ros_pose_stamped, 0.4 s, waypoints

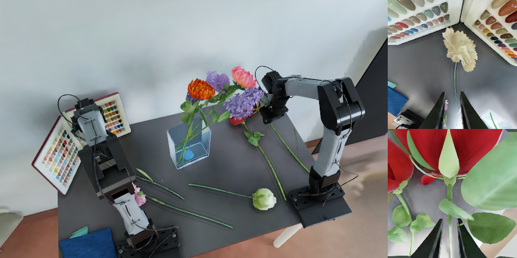R 346 -277 36, 10 2 -99, 24 -97 1, 28. L 329 398 108, 6 10 -99, 73 -68 -3, 27. Camera -248 223 1001, 55 -16 -82, -28 -96 0
right_pose: {position: {x: 0.3463, y: -0.2769, z: 0.0364}, orientation: {x: -0.991, y: -0.120, z: -0.053, w: 0.001}}
right_gripper: {position: 0.0279}
left_pose: {position: {x: 0.3287, y: 0.3979, z: 0.1081}, orientation: {x: -0.916, y: -0.397, z: -0.046, w: 0.037}}
left_gripper: {position: 0.0272}

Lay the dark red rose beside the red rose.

right_pose: {position: {x: 0.3428, y: -0.2788, z: 0.0724}, orientation: {x: -0.991, y: -0.123, z: -0.047, w: 0.001}}
right_gripper: {position: 0.0280}
left_pose: {position: {x: 0.3288, y: 0.3979, z: 0.1082}, orientation: {x: -0.916, y: -0.397, z: -0.046, w: 0.037}}
left_gripper: {position: 0.0280}
